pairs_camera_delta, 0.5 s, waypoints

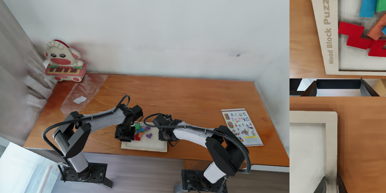R 128 239 912, 3 35 94, 100 6 -6, 14. L -107 242 864, -5 71 71, 100 9 -3, 59. Camera 906, 1 -57 -82

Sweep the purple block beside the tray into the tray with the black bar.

R: position x=-5 y=+1 z=+6 rotation rx=-0.2 ry=-0.8 rz=-0.4 grip=-14 | L: position x=+42 y=+8 z=+8 rotation rx=-3.8 ry=-0.2 rz=-1.4 grip=-14
